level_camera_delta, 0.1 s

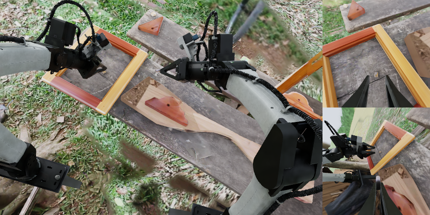R 107 558 376, -83 50 23, 55 75 36, 9. L -109 652 441, 59 71 39, 57 -1 -82, 33. Camera 712, 15 90 40, 99 -17 0

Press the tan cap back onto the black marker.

R500500500500500500491 L500510501500500500499
